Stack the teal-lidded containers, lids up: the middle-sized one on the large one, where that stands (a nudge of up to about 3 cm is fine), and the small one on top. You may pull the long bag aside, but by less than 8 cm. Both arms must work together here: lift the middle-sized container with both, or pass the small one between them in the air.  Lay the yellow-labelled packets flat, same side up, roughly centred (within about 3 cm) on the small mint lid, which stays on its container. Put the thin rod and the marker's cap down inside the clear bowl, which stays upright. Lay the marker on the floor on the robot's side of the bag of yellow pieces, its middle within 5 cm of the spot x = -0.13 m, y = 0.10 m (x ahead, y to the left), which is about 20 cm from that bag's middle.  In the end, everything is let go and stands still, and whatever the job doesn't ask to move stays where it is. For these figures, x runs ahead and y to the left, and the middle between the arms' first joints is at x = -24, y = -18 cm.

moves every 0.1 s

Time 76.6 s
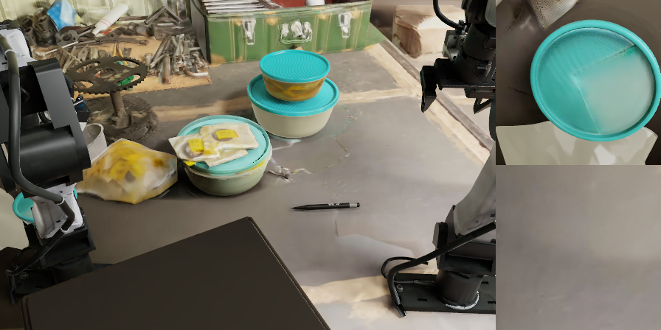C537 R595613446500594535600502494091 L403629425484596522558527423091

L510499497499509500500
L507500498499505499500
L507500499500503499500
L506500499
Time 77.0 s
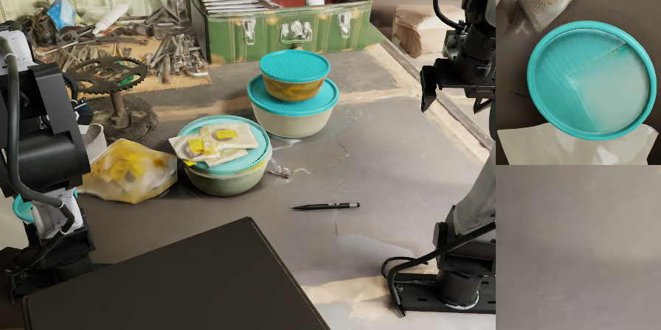C537 R595613446500594535600502494091 L404629424484596522555527421091

L506500499
L506499499
L506499499
L506499499
L506499499
L506499499
L506500499
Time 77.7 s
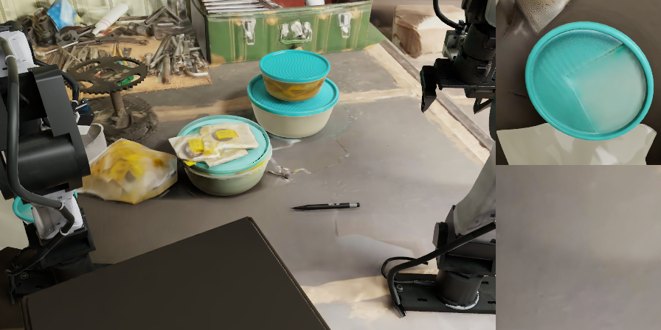C537 R595613446500594535600502494091 L404629424484596522554527421091

L504500500
L503500501
L503500501
L503500501
L503500500
L502500500
L502500501
L502500501
L502500501
L502500501
L502500501
L502500501
L502500501
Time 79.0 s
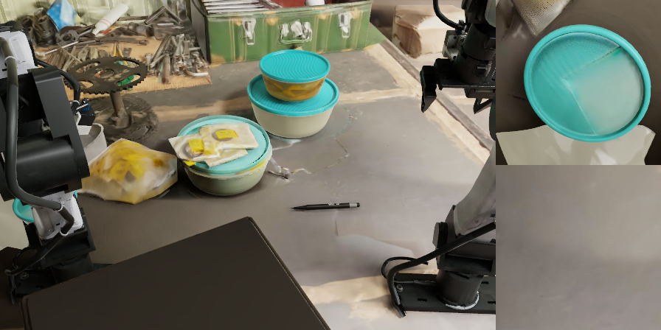C537 R595613446500594535600502494091 L405629424484596522554527420091

hold
hold
hold
L501508499
L502517498
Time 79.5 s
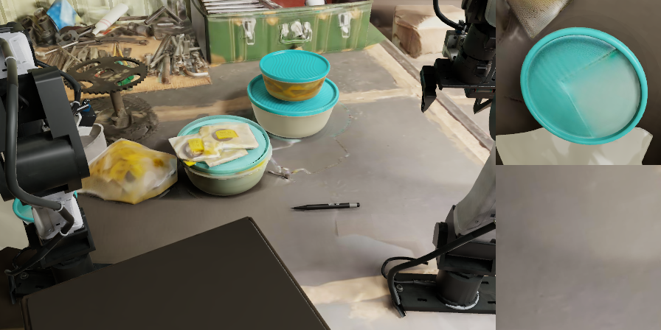C537 R595613446500594535600502494091 L405630424485597521554526420091

L502530496
L502537496
L501539497
L500538499
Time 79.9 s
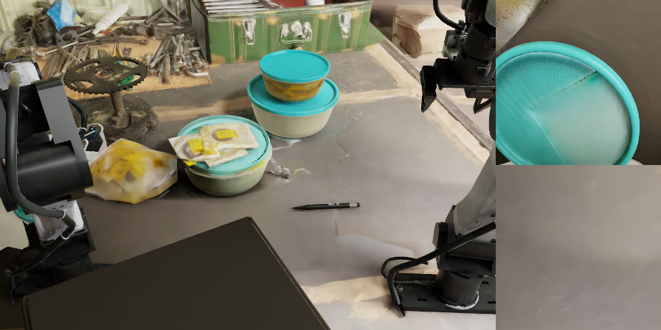C537 R595613446500594535600502494091 L406643422485596522554526420091

L498531502
L497527503
L496521504
L496519504
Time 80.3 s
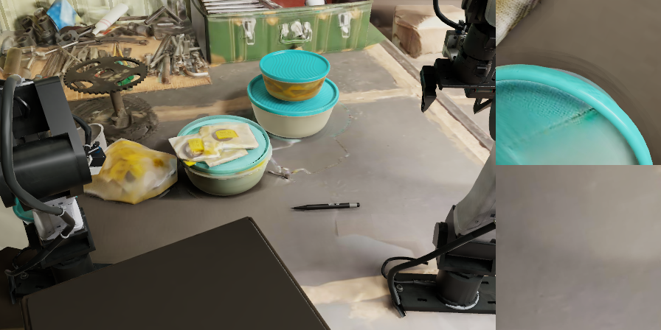C537 R595613446500594535600502494091 L406651424485596523554528420091

L496513506
L494508507
L493505509
L492504510
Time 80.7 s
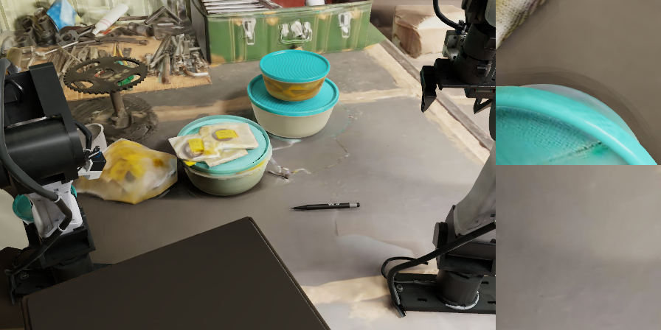C537 R595613446500594535600502494091 L405654426485596522553526420091

L494502507
L495500505
L496500503
L496499503
L496499503
L496499503
L496499503
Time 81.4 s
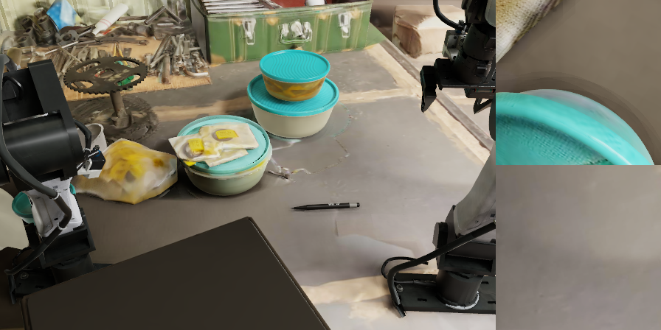C537 R595613446500594535600502494091 L404655427485596523553527420091

L496499503
L497499502
L498499501
L498499501
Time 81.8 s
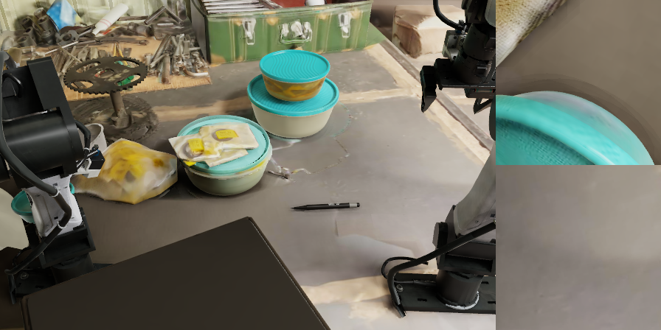C537 R595613446500594535600502494091 L403655427485596523553527420091

hold
L498499501
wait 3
L498502500
L498504501499500500500
L497505502
L498505503499500500500
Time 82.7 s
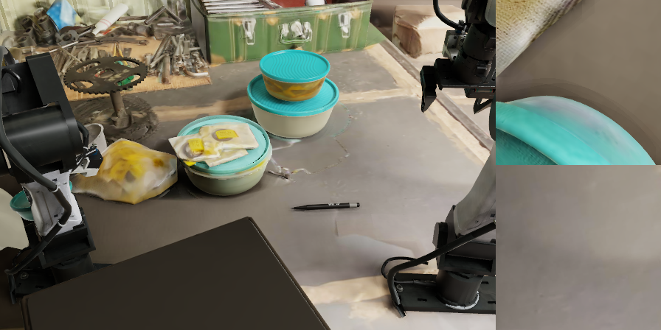C537 R595613446500594535600502494091 L402655429485596524553528420091

L497505504500500501500
L497506505
L497506504500500501500
L498506502500501500500
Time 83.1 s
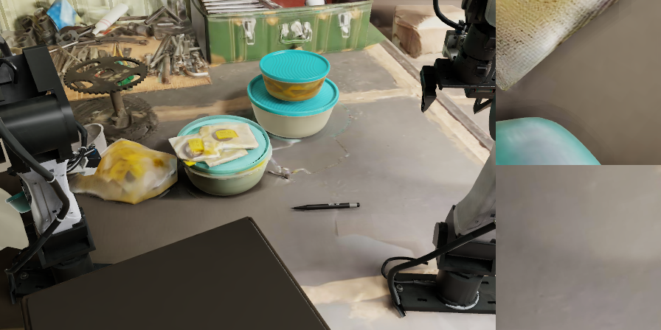C537 R595613446500594535600502494091 L400656431483595525553530421091

L500505500499501499495
L501504500499501499495
L501501501499501499490
L501498502499501499490
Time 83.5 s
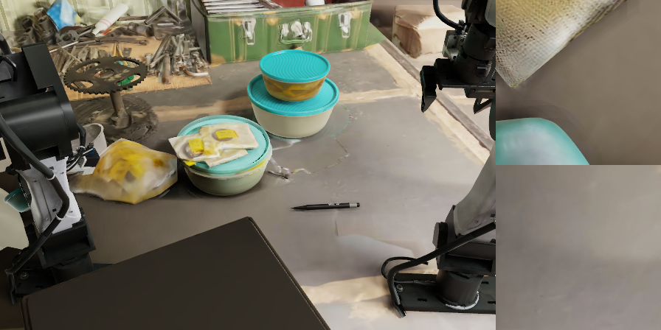C537 R595613446500594535600502494091 L399656432482595525553531421082

L500494503499501499490
L501491504499501499490
L501485504500501499490
L501480503501501499490
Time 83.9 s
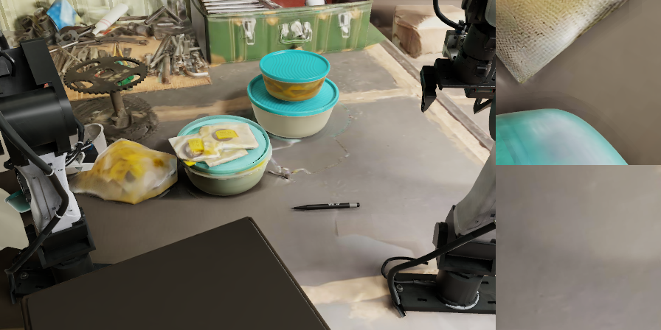C537 R595613446500594535600502494091 L399654432484596523554528420067

L501477504502501500490
L500476504503501501490
L499481504504501502490
L499486505504500502492
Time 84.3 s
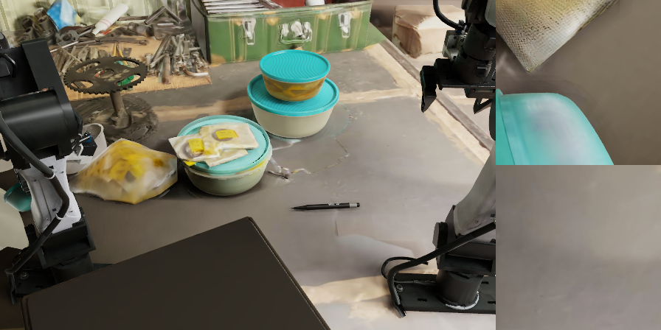C537 R595613446500594535600502494091 L399650432485596522554527420053

L499490504503500501490
L500491504503500501490
L500493503502500501490
L501495501502500500490
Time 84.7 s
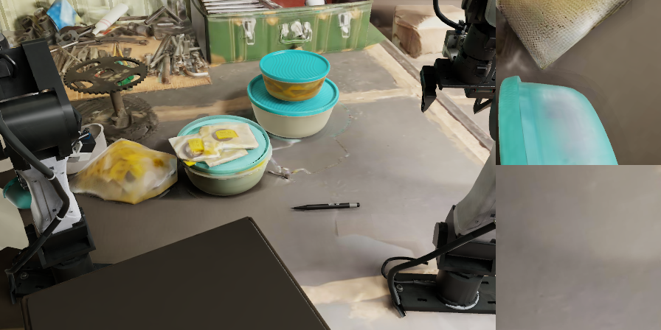C537 R595613446500594535600502494091 L399649433484596523553528420046

L502495500501500500490
L502496500501500500490
L502497500501500500490
L502497500501500500495
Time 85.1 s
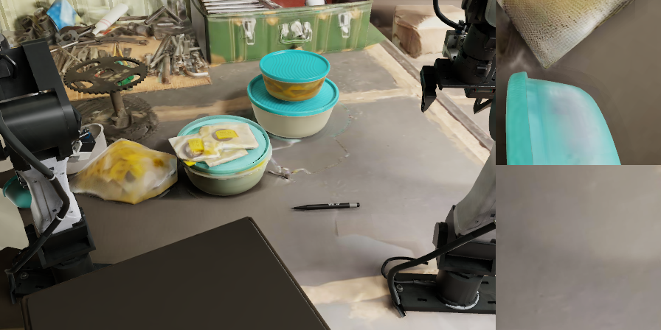C537 R595613446500594535600502494091 L399648433484596524553529420043

L502497500501500500495
L502497500501501500495
L502497500501501500505
L502497499
L502497499
L502497500
L502497500
L502497499
L502497499
L502497500
L502497499
L503497499
L502497500
L502497499
L502497499
L502497500
L503497500
L502497499
L502497499
L502497500
L502497500
L502497500
L502497499
L502497499
L502497500
L502497500
L502498500
L501488500500500500490
L500479500
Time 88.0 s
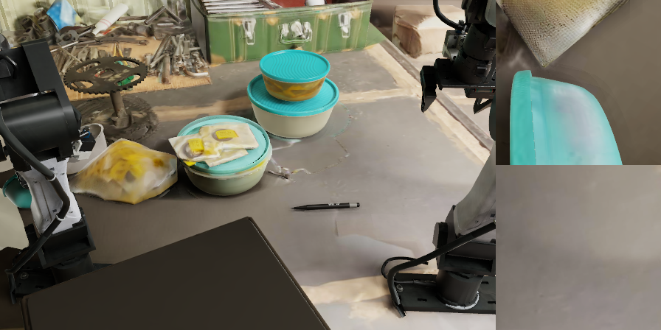C537 R595613446500594535600502494091 L399648432485596522553527420042

L504460506502501500490
L507444513505502501490
L524437524508506501490
L540437531509510499490
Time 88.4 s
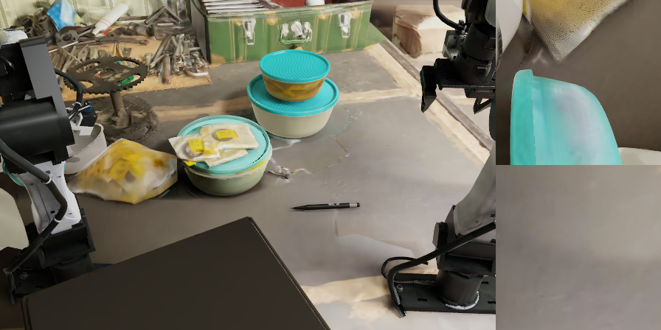C537 R595613446500594535600502494091 L404632435488597522548526416042

L554446536511513496490
L560453538512515494490
L566463538511516492490
L568468537510517492490
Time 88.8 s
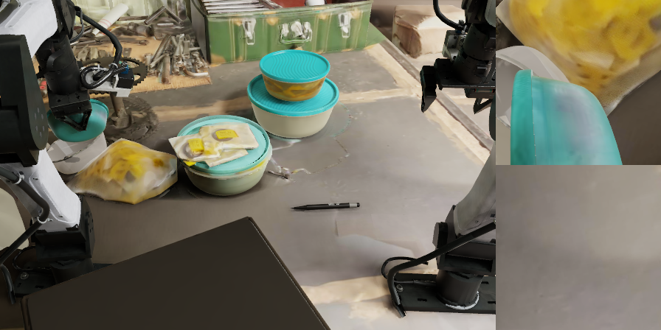C537 R595613446500594535600502494091 L424618447498594534530533411042

L570471538511517492490
L570472540512517493490
L571473541514516493490
L572475540514516494490
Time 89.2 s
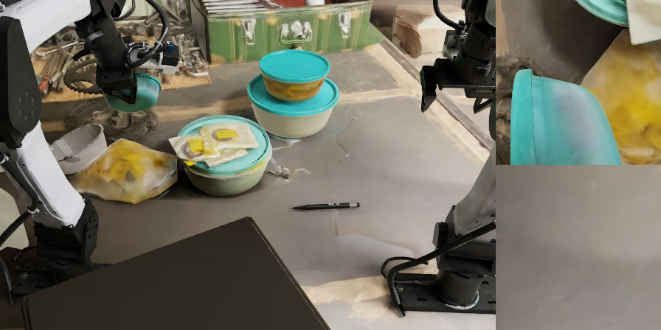C537 R595613446500594535600502494091 L447611461513588545511544411042

L572476539514517494490
L571477540514517495490
L571478540516517496490
L572479540517518497490
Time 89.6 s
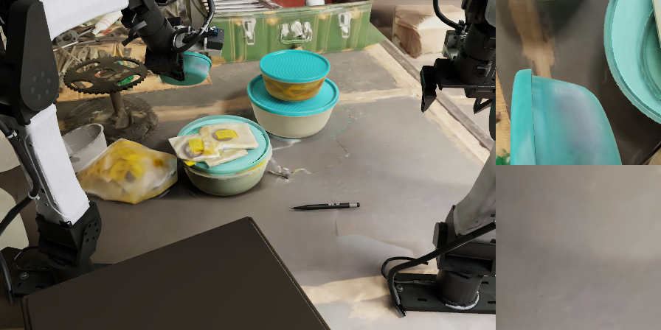C537 R595613446500594535600502494091 L471606475527579554497557418042

L571481539517518499490
L570481540518518500490
L571483541519517501490
L571484542521517501490
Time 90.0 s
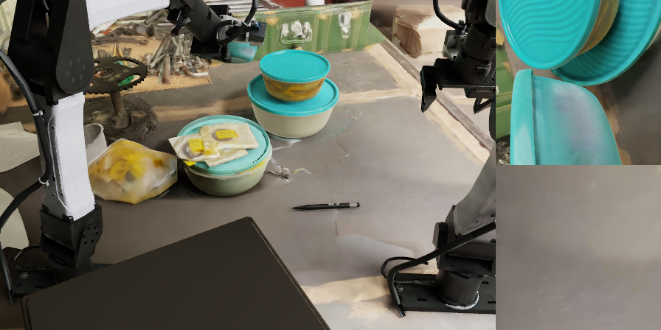C537 R595613446500594535600502494091 L494603490541568561483572432042

L570487542521516502490
L569490542521515502490
L566496540519511503490
L563502538516509503490
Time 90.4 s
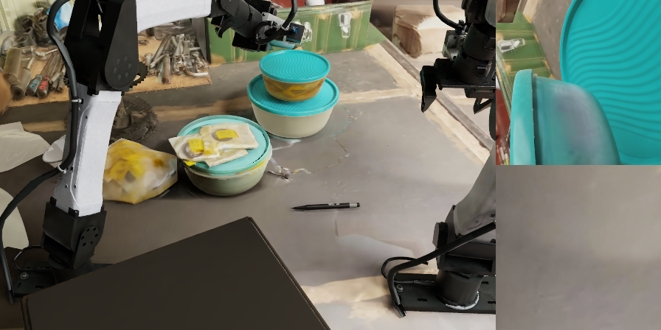C537 R595613446500594535600502494091 L517603505550556566473583451042

L547510528511505502490
L534515520508503501490
L518512510506501500490
L512506505505500499490
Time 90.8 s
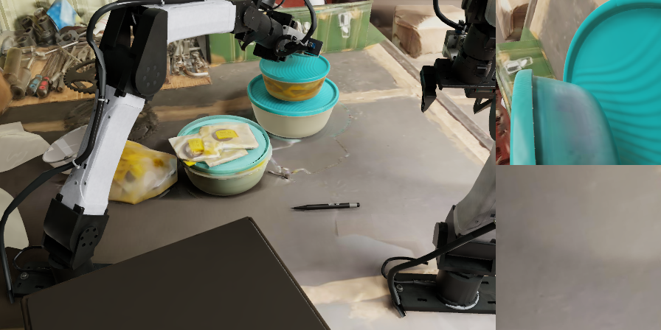C537 R595613446500594535600502494091 L526610512553552567470586458042

L507505499503499500490
L505514496
L505514495
L505508496
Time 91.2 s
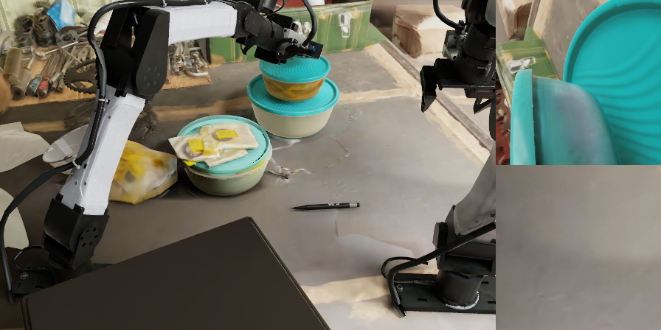C537 R595613446500594535600502494091 L527612512553551568470586458042

L505504496
L505504496
L505504496
L505504496
L505504496
L504504497
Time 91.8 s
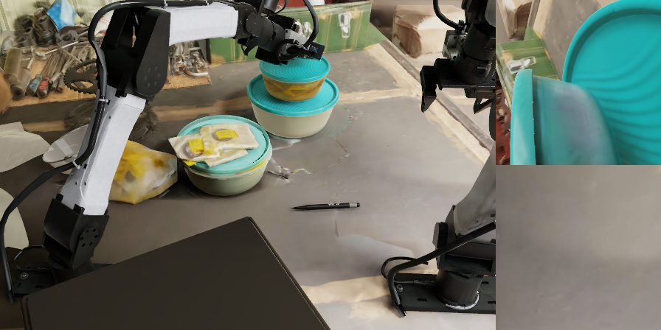C537 R595613446500594535600502494091 L527612512553551568470586459042

L503503498
L502503498
L502503498
L502503498
L502503498
L503503498
L502502498
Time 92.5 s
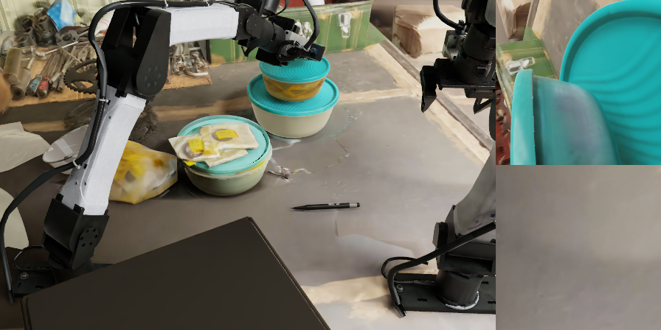C537 R595613446500594535600502494091 L527613512552551568470586459041

L502501498
L502501499
L502501499
L502501499
L502501499
L502500499
L502500499
L502500499
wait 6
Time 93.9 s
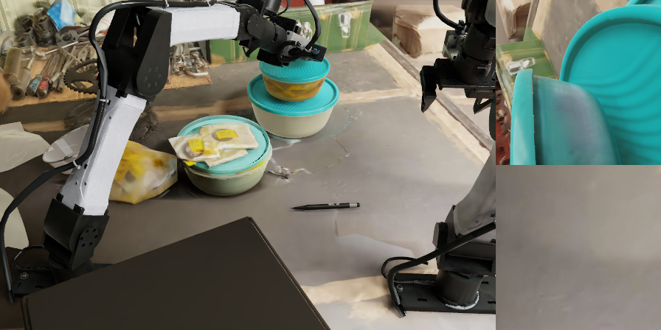C537 R595613446500594535600502494091 L528613511552551568470586459041

L500500500500500499514
L500500500500500499509
L499500499500500500517
L498501498499500500510
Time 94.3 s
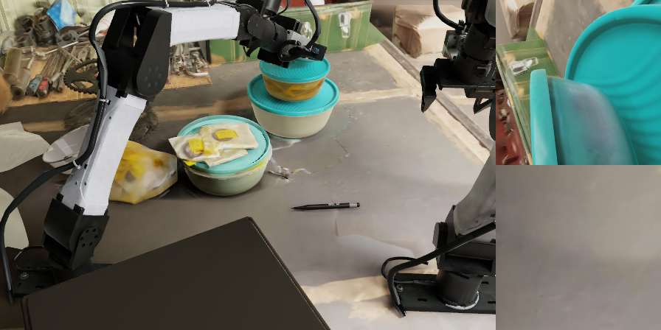C537 R595613446500594535600502494091 L528612511552550569470587460058

L495500494499500500506
L492498490
L487493484
L483487479
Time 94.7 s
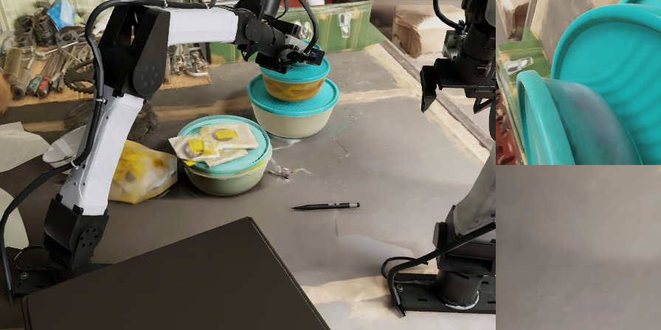C537 R595613446500594535600502494091 L526614509552551568470586459061

L481486476
L481485475
L480482474
L479478473
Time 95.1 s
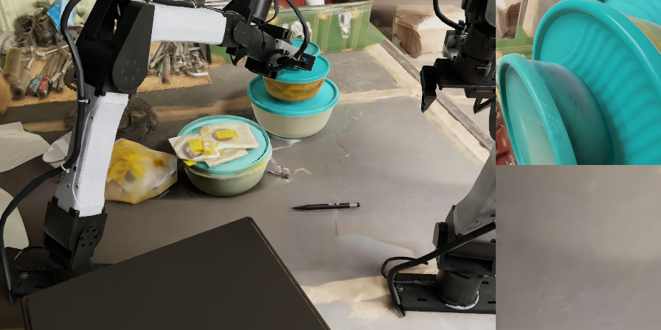C537 R595613446500594535600502494091 L521614502551553567469585457061

L477477462498499498500
L475476451495498498500
L484484433481492498495
L495493422470486497495
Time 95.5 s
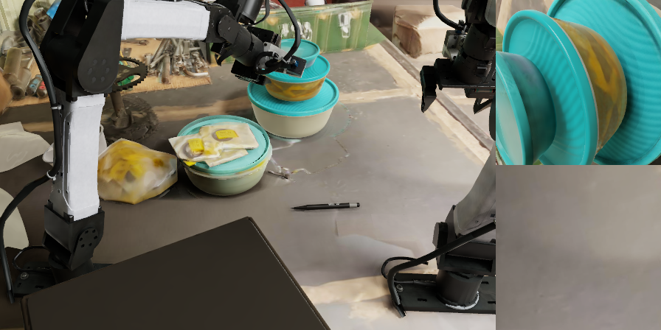C537 R595613446500594535600502494091 L514614484546565560466575444058

L512501420464479497492
L524499427463474496494
L534499435465468497492
L539513439464465500495
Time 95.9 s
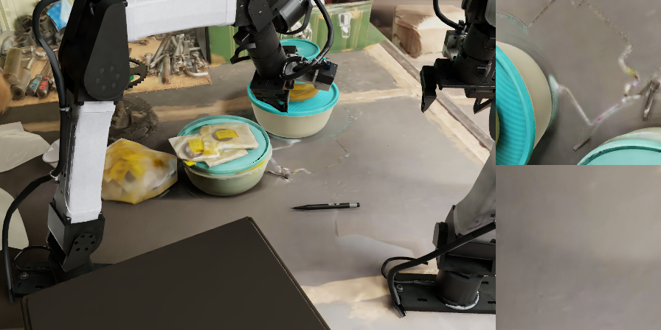C537 R595613446500594535600502494091 L521617456530589534476542413048

L542526441464463504500
L544529442466462506500
L539530452476469503500
L533532460484476499500
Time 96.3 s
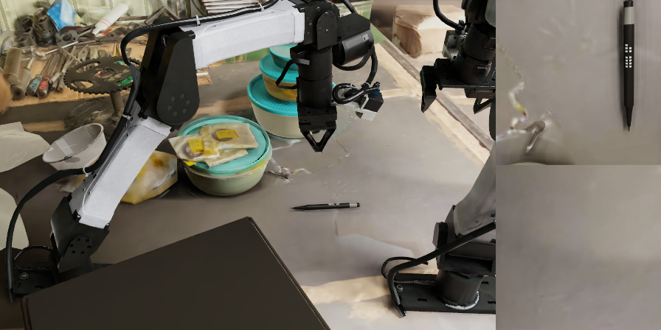C537 R595613446500594535600502494091 L534629438511599512501512401047

L517525471491485498500
L510519480494490497500
L499513487495494500500
L497501493497496500500
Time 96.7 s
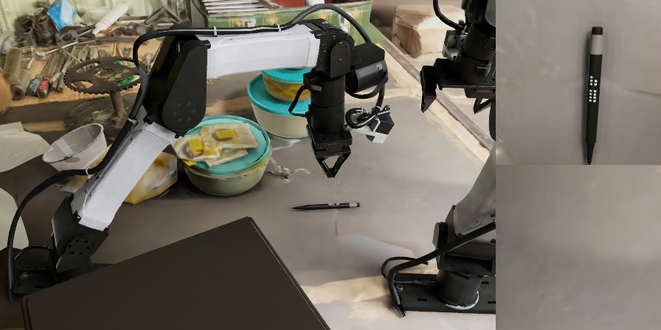C537 R595613446500594535600502494091 L538638432511599508511507401047

L498493496498498498500
L499492497
L499492496
L498492496
L498492497
L498492497
L499491497
L498492497
L499491497
L498491497
L499491497
L498491497
L498491497
L498492497
L498491497
L498492497
L498491497
L498491497
L498491497
L498491497
L498491497
